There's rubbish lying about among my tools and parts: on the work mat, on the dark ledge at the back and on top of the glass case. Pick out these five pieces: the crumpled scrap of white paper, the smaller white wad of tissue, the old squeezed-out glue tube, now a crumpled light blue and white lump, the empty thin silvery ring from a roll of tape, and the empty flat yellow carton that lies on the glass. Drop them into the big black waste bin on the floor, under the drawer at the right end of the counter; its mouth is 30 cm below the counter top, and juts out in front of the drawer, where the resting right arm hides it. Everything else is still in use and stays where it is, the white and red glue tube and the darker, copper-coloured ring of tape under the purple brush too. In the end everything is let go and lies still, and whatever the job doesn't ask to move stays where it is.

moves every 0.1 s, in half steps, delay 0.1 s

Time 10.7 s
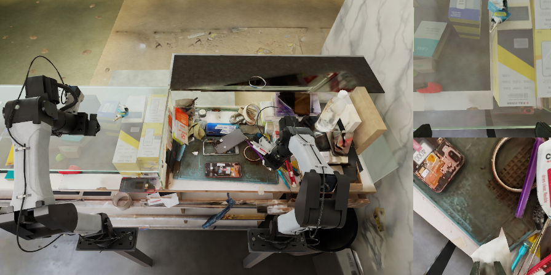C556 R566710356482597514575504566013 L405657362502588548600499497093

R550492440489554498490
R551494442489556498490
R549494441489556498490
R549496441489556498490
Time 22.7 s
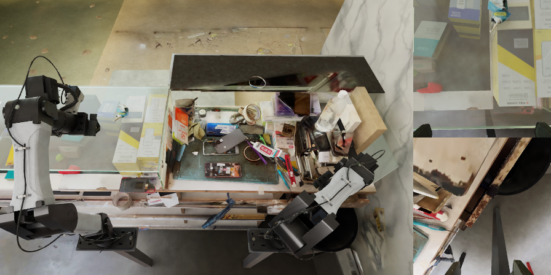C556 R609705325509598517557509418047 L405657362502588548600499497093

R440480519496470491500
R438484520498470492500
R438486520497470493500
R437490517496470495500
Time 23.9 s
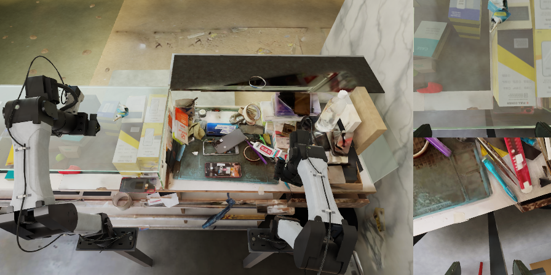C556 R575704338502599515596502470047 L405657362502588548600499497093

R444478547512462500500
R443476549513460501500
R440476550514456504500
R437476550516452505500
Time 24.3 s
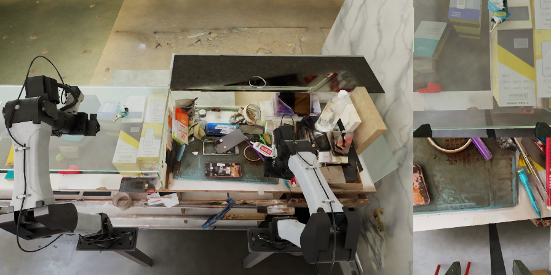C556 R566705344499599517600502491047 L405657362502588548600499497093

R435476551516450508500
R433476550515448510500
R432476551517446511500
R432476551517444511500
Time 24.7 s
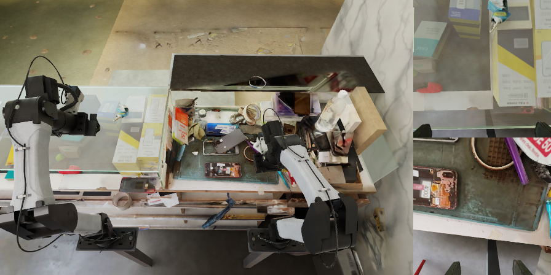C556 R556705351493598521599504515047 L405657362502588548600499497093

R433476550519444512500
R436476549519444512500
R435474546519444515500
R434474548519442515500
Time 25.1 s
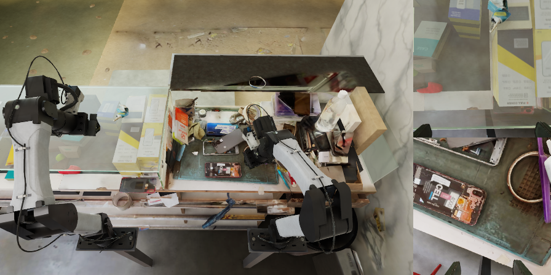C556 R547705358483596523591506541047 L405657362502588548600499497093

R434472548519442515500
R431474549521440516500
R428474549521440516500
R425478547518442516500
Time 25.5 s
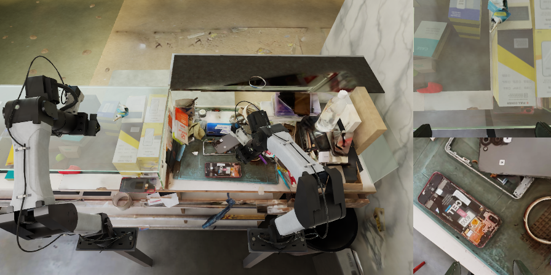C556 R538706365472593522577508564047 L405657362502588548600499497093

R423480546518444516500
R423484543519448515500
R422486541519452515500
R421488538516456512500
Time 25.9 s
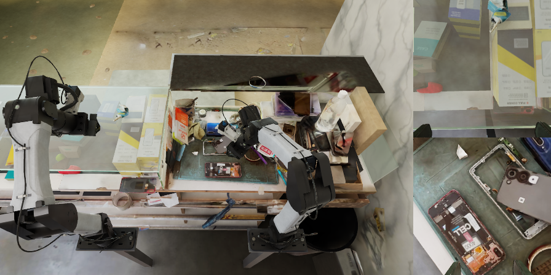C556 R528708371462591519558507581047 L405657362502588548600499497093

R423492536514460511500
R424494534514464511500
R425498533512468510500
R426500531511474509500
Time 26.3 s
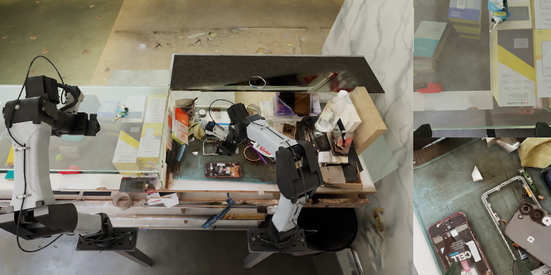C556 R517712376457589515542505591047 L405657362502588548600499497093

R425504528511476509500
R430504524509480508500
R439502521507484507500
R448496519506488506500
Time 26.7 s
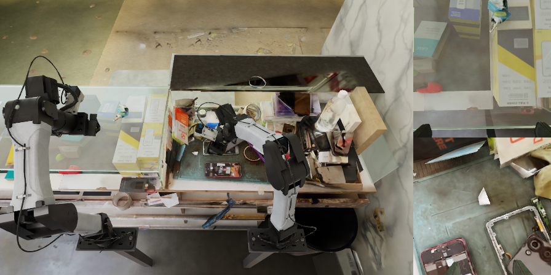C556 R507717379455589512532503595047 L405657362502588548600499497093

R463486517505492508500
R468484517507494507500
R469484518507494507500
R468486517506494506500
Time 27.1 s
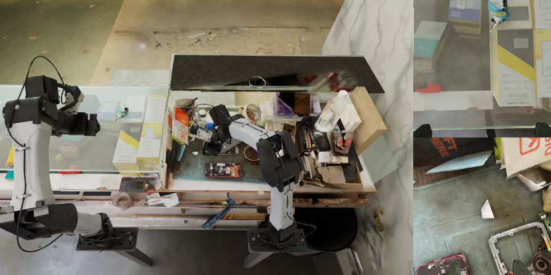C556 R503719380455588511528503596047 L405657362502588548600499497093

R470488517506494506500
R472486518506494506500
R472486518506494506500
R472486518506494506500
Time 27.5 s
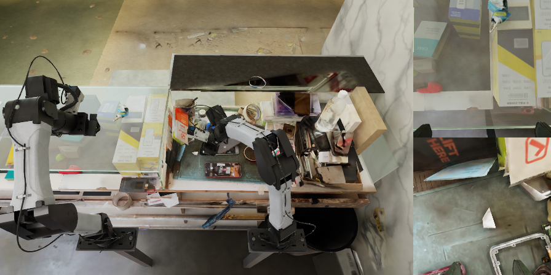C556 R500721380454588510527503596047 L405657362502588548600499497093

R476484516506496506500
R481480514506496506500
R484478514506496506500
R486476515506498506500
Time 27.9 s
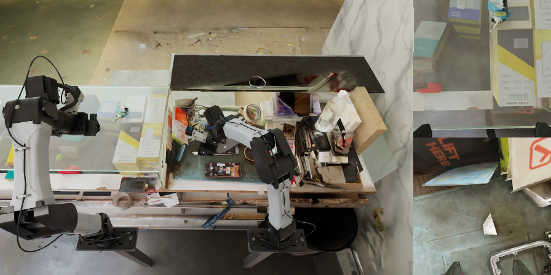C556 R498722381454588509525503597047 L405657362502588548600499497093

R487478513506498506500
R487480513506498506500
R487480513506498506500
R488480511506498506500
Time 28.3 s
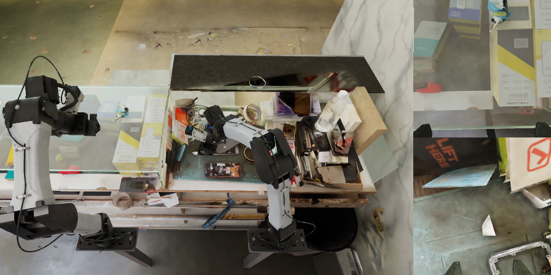C556 R498722381454588510525503597047 L405657362502588548600499497093

R489480510504498505500
R489480510504498505500
R489480510504498505500
R489480510504498505500
R489480510504498505500
R489480510504498505500
R490482508504498505500
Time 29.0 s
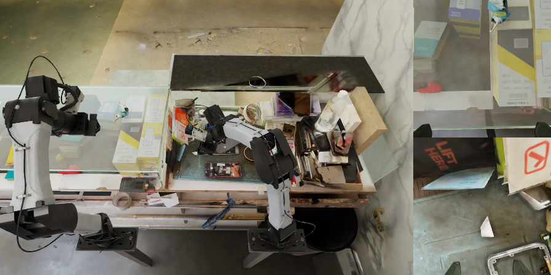C556 R498721382453588511525502597047 L405657362502588548600499497093

R493488503
R496492500
R496492500
R496492500
R496492500
R496492500
R496494500
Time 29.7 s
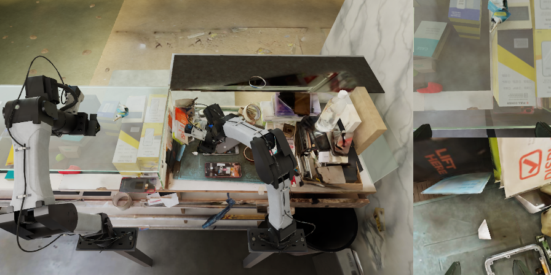C556 R497720382453587511525501597047 L405657362502588548600499497093

R497494501
R497494501
R497494501
R499494502
R499494502
R499494502
R499494502
R499494502
R499494502
R499494502
R495510504499494497500
R491524504499490494500
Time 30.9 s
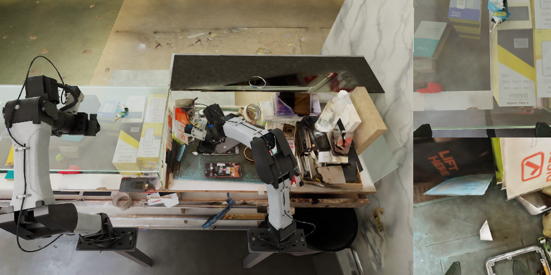C556 R497720382452587511524501597047 L405657362502588548600499497093

R486550503498486489500
R488578492494482484500
R495582490492484483500
R500572493495486482500
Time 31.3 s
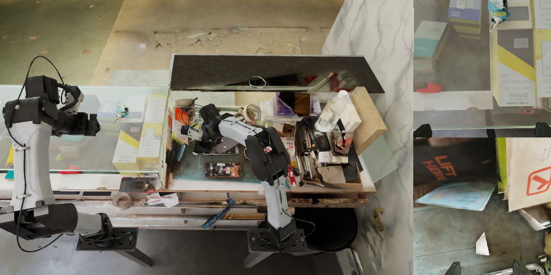C556 R493724384453588508517500599047 L405657362502588548600499497093

R505556496495490485495
R508550495495492485495
R513548491492496486493
R515546488491498487495
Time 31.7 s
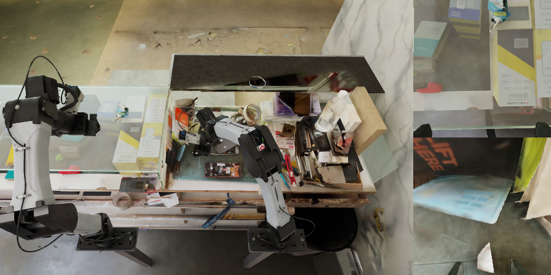C556 R492731383456590504511501599042 L405657362502588548600499497093

R515542488492500490494
R515540488492500490500
R515538488492500490494
R515536488492502490495
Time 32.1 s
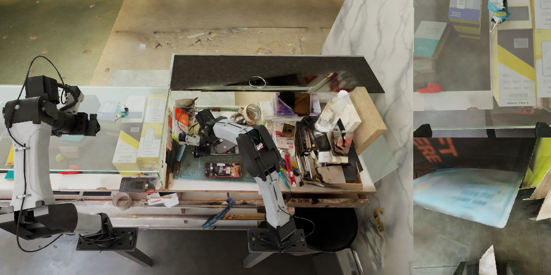C556 R492733383458590502510502599034 L405657362502588548600499497093

R515538488492502490494
R516538486492502490500
R516538486492502490480
R516538486492502490482
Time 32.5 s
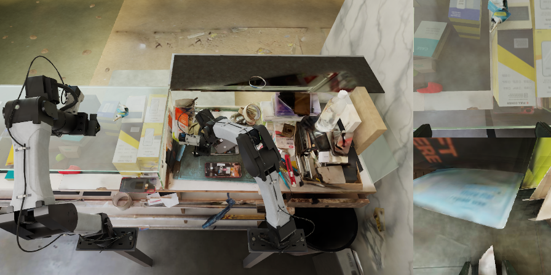C556 R492733383457590502510502600023 L405657362502588548600499497093

R516538486492502490492
R516538486492502490500
R516536486492502490500
R516536486492502490500
R512512493497502493506
R507490500500502496500
R506462502497502493500
R504436505495502492500
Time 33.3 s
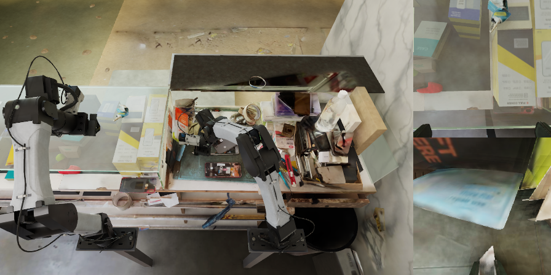C556 R493733382459591501510503599014 L405657362502588548600499497093

R497408512498502496500
R491392518502500501500
R490420515
R491450514507500504500
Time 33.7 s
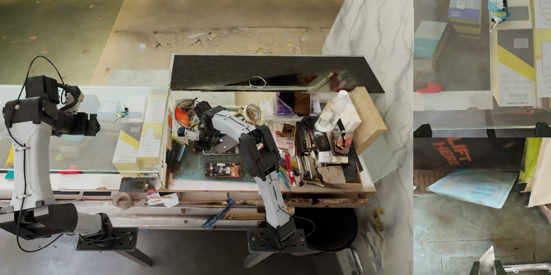C556 R494723382464593496510509599014 L405657362502588548600499497093

R496472507
R497474505
R496474507
R496474507
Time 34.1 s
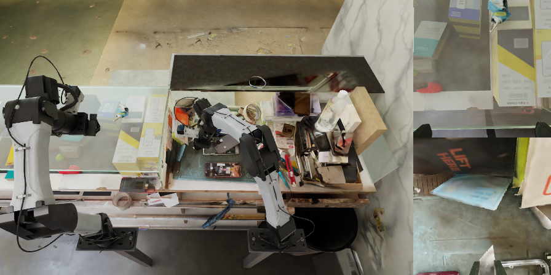C556 R493721382464593496510508599014 L405657362502588548600499497093

R496474507
R496474507
R496474507
R496478507
R498482503
R499484502
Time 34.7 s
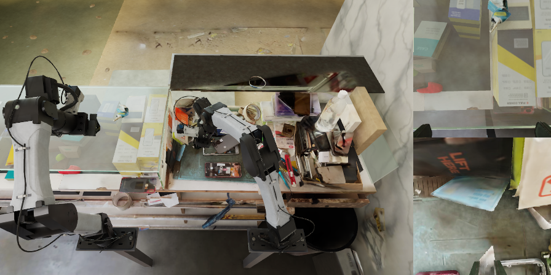C556 R493720383463593497510508599014 L405657362502588548600499497093

R499486502
R500486500
R499486502
R500486500
R499486502
R500486500
R499486502
R500486500
R499486502
R514478492502510501500
R527468487500520500500
R547458475499532497500
R554446475501540498500
R559442474501546498500
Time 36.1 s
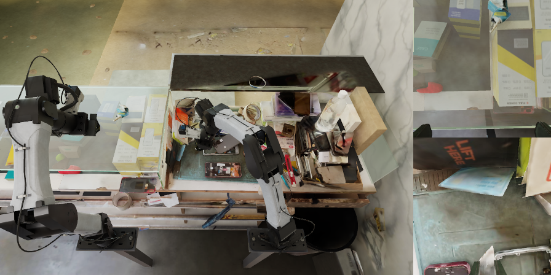C556 R496718379465594498517509598014 L405657362502588548600499497093

R564446477499548497500
R571454478498550496500
R573462475499552494500
R575466472497552493500
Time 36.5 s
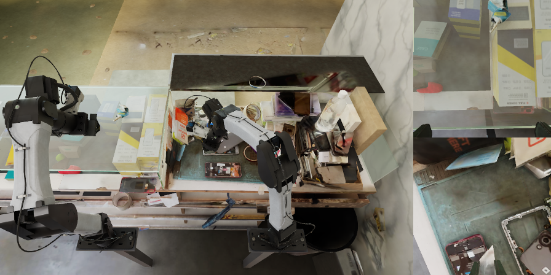C556 R505710374467594504537509593014 L405657362502588548600499497093

R575468472499552494500
R578472471498552496500
R580476468496552495500
R581480466496552495500
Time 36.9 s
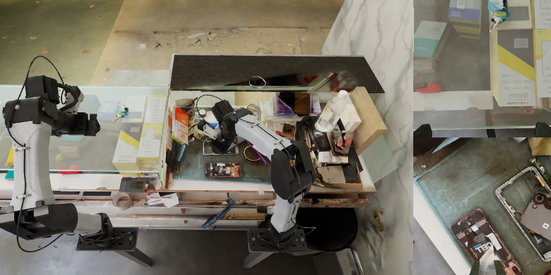C556 R514705369472595510557508582014 L405657362502588548600499497093

R580486463494552494500
R580490463495552492500
R580494463495552492500
R580496463497552493500
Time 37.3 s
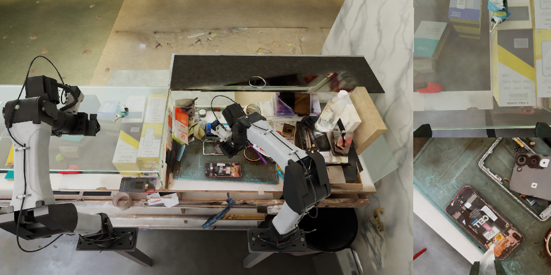C556 R525702364477596514574508567014 L405657362502588548600499497093

R583498463497552493500
R583500463495552492500
R581502462495552492500
R580504461497552493500
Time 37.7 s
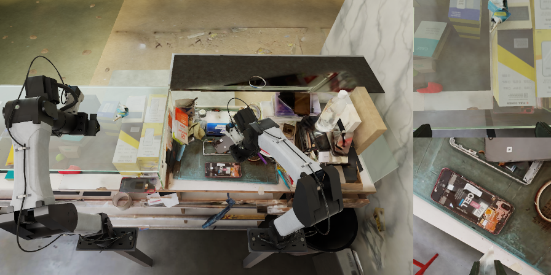C556 R536701358484597516588507548014 L405657362502588548600499497093

R580504461497552493500
R581504462497550493500
R581506462496550495500
R580506461498548496500
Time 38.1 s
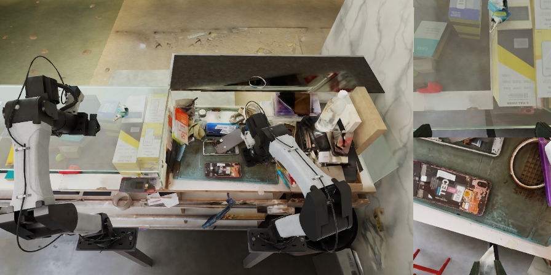C556 R547701353490598518596505526014 L405657362502588548600499497093

R578506459498548496500
R576506458499548494500
R576508458498546496500
R576508458498546496500
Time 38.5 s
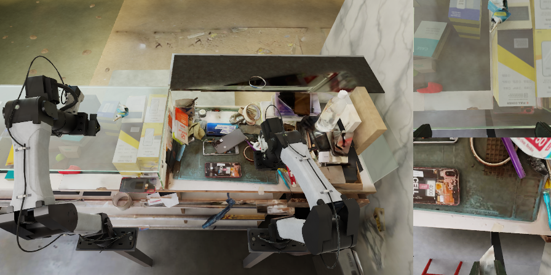C556 R558700348495598519600504503014 L405657362502588548600499497093

R576508458498546496500
R575510457498544496500
R575510457499544497500
R573510459499544497500
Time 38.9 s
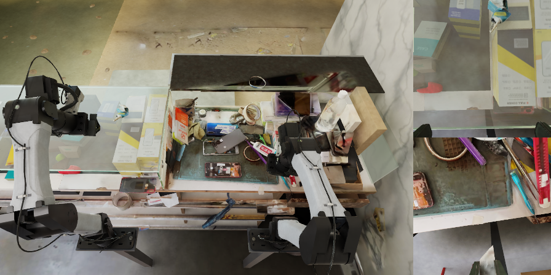C556 R570700343500598519598504480014 L405657362502588548600499497093

R572510458498544499500
R570512457498542499500
R568512456499542502500
R566512456499540502500
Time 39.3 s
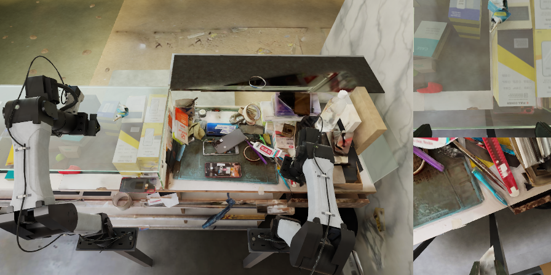C556 R582700338505598519590504457014 L405657362502588548600499497093

R563512457501538503500
R560514458500536504500
R557514458501534506500
R555516462503532507500
